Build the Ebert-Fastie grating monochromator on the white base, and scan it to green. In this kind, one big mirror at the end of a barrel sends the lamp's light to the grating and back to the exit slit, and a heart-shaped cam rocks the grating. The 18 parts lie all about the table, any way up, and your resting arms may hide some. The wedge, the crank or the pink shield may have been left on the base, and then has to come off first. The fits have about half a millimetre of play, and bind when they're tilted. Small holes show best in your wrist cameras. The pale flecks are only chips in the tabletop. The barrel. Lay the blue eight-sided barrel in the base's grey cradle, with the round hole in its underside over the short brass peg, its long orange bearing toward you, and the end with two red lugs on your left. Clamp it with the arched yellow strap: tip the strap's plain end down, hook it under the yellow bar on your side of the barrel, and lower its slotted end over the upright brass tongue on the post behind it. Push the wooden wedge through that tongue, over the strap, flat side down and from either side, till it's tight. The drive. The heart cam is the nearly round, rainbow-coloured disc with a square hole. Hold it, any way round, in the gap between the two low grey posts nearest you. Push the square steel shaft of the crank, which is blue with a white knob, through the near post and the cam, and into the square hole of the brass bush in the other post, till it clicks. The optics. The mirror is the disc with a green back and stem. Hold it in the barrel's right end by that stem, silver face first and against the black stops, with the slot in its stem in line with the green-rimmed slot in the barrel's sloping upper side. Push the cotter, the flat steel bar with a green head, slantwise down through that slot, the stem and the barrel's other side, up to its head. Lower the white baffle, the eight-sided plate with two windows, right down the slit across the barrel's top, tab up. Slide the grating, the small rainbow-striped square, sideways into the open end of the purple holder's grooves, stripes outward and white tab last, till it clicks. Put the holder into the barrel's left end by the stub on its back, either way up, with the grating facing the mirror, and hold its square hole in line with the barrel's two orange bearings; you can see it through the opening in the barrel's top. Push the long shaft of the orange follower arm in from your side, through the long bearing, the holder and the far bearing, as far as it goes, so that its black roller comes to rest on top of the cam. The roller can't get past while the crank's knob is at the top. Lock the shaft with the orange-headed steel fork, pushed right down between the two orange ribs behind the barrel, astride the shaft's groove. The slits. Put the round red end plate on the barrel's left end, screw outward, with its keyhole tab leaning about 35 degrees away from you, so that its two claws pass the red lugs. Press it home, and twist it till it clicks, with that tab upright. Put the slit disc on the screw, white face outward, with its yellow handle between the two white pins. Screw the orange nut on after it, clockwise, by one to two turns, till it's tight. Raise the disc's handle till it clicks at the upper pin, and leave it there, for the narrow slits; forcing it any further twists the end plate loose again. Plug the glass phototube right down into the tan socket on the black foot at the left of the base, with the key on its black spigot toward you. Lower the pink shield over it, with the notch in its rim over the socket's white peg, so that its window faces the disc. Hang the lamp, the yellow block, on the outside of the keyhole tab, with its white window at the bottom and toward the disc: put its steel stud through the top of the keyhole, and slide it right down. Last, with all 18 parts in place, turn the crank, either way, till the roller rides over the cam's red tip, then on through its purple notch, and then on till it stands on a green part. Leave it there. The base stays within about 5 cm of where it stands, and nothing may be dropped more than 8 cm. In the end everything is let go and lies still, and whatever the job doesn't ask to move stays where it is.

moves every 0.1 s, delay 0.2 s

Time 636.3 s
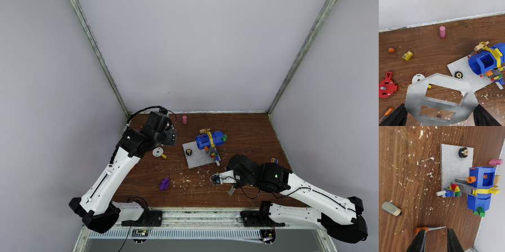C550 R542673321469580551482442580027 L471641356511569571598502482079

R490497492512488492500 L468449496516489493490
R490497492512488492500 L468447493517489492490
R490496491513488493500 L467448491517489492490
R489497491512489493500 L468451489516490492490
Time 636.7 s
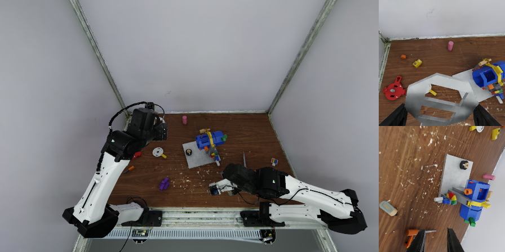C550 R537673316466579552465438571027 L462630356507560579600498492079

R489497490513489494500 L469449486517490491490
R489497491513489494500 L471448483517491489490
R490496490513489495500 L474450482516493489490
R488497487515487495500 L486455482514499485490
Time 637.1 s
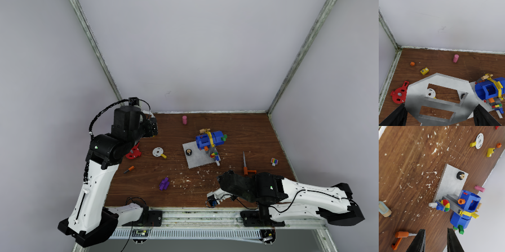C550 R533673311462576553451435558027 L453619354502551586600493502079

R486497483517484494500 L499462483511505482490
R482501482518482494500 L518480491504512481490
R481506485519482494500 L532493498499517481490
R482515501515489496500 L542506503495520482490
